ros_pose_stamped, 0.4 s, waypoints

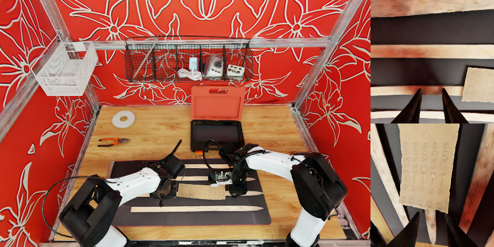R 227 -128 25, -11 4 -99, 99 -7 -11, 43. L 219 160 20, 19 2 -98, 0 -100 -2, 37. Camera -124 69 875, 65 0 -76, -1 -100 -1
right_pose: {position: {x: 0.2269, y: -0.1278, z: 0.0245}, orientation: {x: -0.731, y: -0.680, z: 0.027, w: 0.052}}
right_gripper: {position: 0.0432}
left_pose: {position: {x: 0.2191, y: 0.1605, z: 0.0204}, orientation: {x: -0.996, y: 0.003, z: -0.093, w: 0.011}}
left_gripper: {position: 0.0368}

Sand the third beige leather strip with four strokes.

right_pose: {position: {x: 0.2253, y: -0.1279, z: 0.0273}, orientation: {x: -0.729, y: -0.681, z: 0.026, w: 0.053}}
right_gripper: {position: 0.0418}
left_pose: {position: {x: 0.2191, y: 0.1605, z: 0.0202}, orientation: {x: -0.996, y: 0.003, z: -0.093, w: 0.011}}
left_gripper: {position: 0.0370}
